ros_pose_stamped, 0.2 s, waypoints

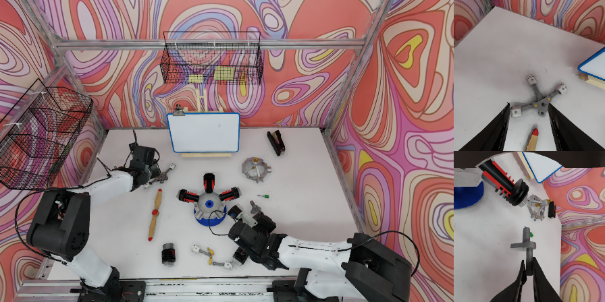R 234 -174 92, 86 -12 -49, 34 -57 74, 10. L 425 265 97, 65 22 -73, 40 -91 7, 55. Camera -124 -58 881, 64 0 -77, -1 -100 0
right_pose: {position: {x: 0.2337, y: -0.1737, z: 0.0919}, orientation: {x: 0.779, y: 0.370, z: 0.423, w: 0.276}}
right_gripper: {position: 0.0096}
left_pose: {position: {x: 0.4248, y: 0.2645, z: 0.0971}, orientation: {x: -0.908, y: -0.202, z: -0.366, w: 0.040}}
left_gripper: {position: 0.0546}

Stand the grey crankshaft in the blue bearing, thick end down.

right_pose: {position: {x: 0.2263, y: -0.1540, z: 0.1177}, orientation: {x: 0.732, y: 0.476, z: 0.378, w: 0.309}}
right_gripper: {position: 0.0000}
left_pose: {position: {x: 0.4177, y: 0.2489, z: 0.0832}, orientation: {x: -0.923, y: -0.291, z: -0.245, w: 0.053}}
left_gripper: {position: 0.0543}
